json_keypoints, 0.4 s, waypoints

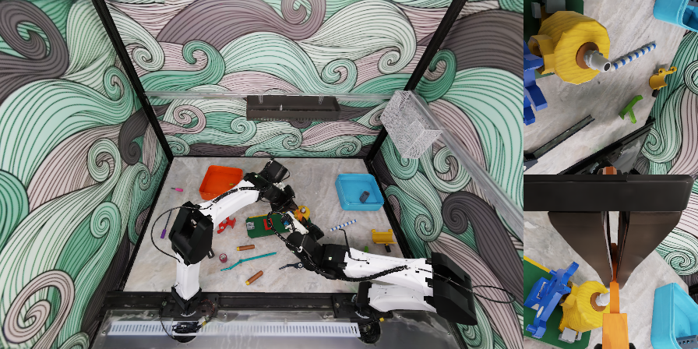R 247 -98 175, 93 1 -36, 27 -69 68, 13. L 303 -77 174, 0 -70 -71, 27 -69 68, 5. Camera -135 54 887, 65 0 -76, 1 -100 1
{"right": {"points": [134.9, -99.3, 217.7, 242.6, -87.0, 163.6, 251.3, -109.7, 186.0]}, "left": {"points": [302.6, 6.8, 259.7, 306.5, -86.1, 182.7, 299.7, -68.7, 165.6]}}

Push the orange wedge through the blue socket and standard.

{"right": {"points": [135.3, -99.6, 218.4, 244.4, -91.6, 167.9, 249.8, -105.4, 181.4]}, "left": {"points": [303.4, 6.5, 259.9, 309.2, -91.6, 188.2, 298.4, -64.2, 161.0]}}
